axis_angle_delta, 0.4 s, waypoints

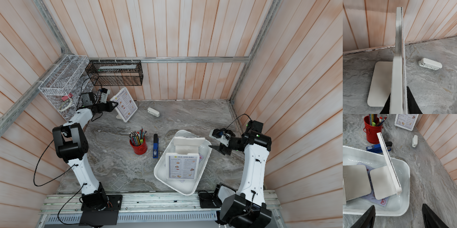R 225 -269 253, 50 64 -58, 87 -40 29, 66. L 561 315 170, 71 -51 -50, -41 -86 29, 15. Camera -119 -61 883, 63 0 -77, -2 -100 -1

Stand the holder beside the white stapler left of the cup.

right position: 0.0 0.0 0.0; rotation: 0.77 -0.52 0.37 0.1; gripper: 6.6
left position: 0.2 0.0 0.5; rotation: 0.12 -0.99 -0.06 1.5; gripper: 0.0
